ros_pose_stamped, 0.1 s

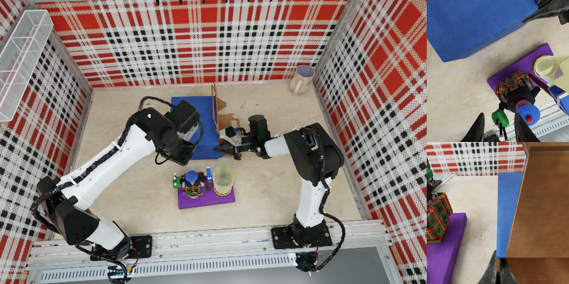R 329 -34 91, 2 97 -24, 100 -2 0, 2. L 235 85 217, 19 -11 -98, -49 -87 0, 35. Camera -111 3 874, 51 -3 -86, -6 -100 0
right_pose: {position: {x: 0.3286, y: -0.0344, z: 0.0907}, orientation: {x: -0.563, y: -0.552, z: -0.437, w: 0.432}}
right_gripper: {position: 0.0024}
left_pose: {position: {x: 0.2349, y: 0.0846, z: 0.2169}, orientation: {x: 0.962, y: -0.251, z: 0.106, w: 0.028}}
left_gripper: {position: 0.0348}

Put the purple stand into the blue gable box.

right_gripper: {position: 0.0000}
left_pose: {position: {x: 0.2244, y: 0.0646, z: 0.2229}, orientation: {x: 0.976, y: -0.177, z: 0.116, w: -0.047}}
left_gripper: {position: 0.0360}
